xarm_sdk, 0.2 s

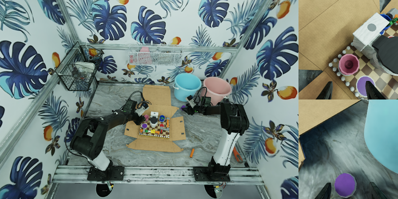R 483 -241 33, 58 57 -58, 70 -71 0, 57. L 342 112 86, 40 -49 -77, -77 -64 1, 49. Camera -135 84 854, 64 -2 -76, 0 -100 3
right.set_servo_cartesian([483.1, -241.4, 32.6, -179.8, -54.5, 44.3])
right.set_gripper_position(518)
left.set_servo_cartesian([342.4, 111.9, 85.6, 179.4, -39.5, -49.6])
left.set_gripper_position(446)

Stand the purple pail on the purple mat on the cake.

right.set_servo_cartesian([486.5, -230.1, 28.5, -178.3, -55.0, 42.9])
right.set_gripper_position(514)
left.set_servo_cartesian([344.4, 111.0, 87.5, 179.6, -40.0, -49.7])
left.set_gripper_position(448)
